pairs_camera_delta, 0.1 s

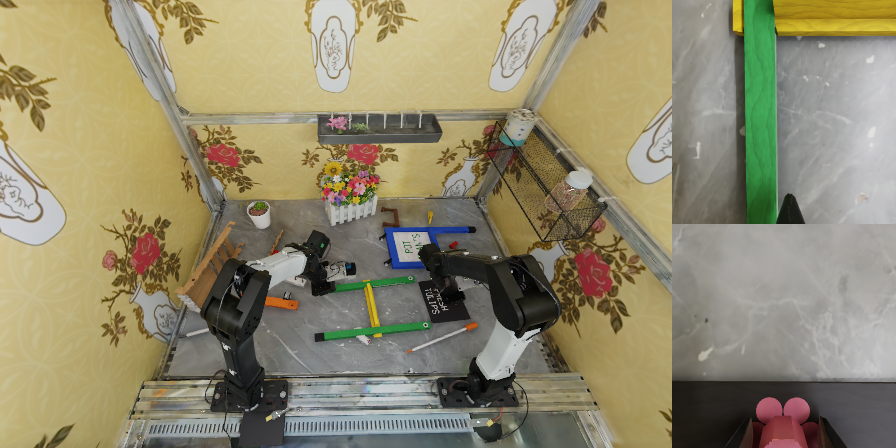R 395 241 930, 51 52 68, 12 75 -65, 38. L -11 212 922, 43 55 71, 11 75 -65, 0. Camera 889, -1 -65 -76

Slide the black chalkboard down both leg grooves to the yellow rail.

R: position x=-1 y=-1 z=-1 rotation rx=-0.4 ry=-4.0 rz=+3.7 grip=+1 | L: position x=+0 y=+0 z=+0 rotation rx=-0.1 ry=+0.0 rz=+0.1
